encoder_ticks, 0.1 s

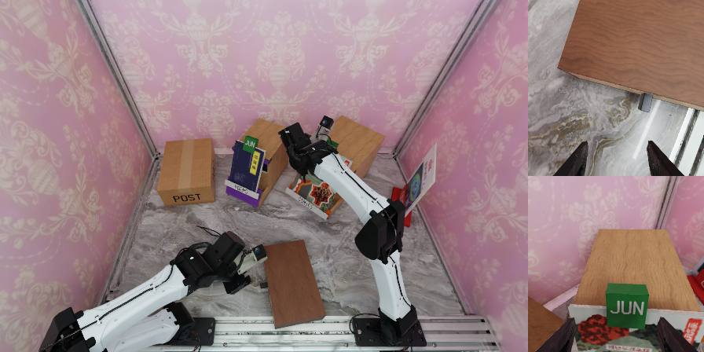R joints 34 126 129 -55 61 50, 508 -139 282, 74 -55 -39, -61 -79 -3, 70. L joints -47 55 36 -42 8 16, 141 117 99, 22 -44 -87, -90 -44 -1, 54. Camera -122 61 885, 63 0 -77, 0 -100 0
2435,3482,3520,1422,2736,2620,70,1515,2672,2453,1570,2141,2227,54

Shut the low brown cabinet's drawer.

2449,3384,3458,1348,2775,2669,71,1511,2672,2452,1570,2140,2223,55
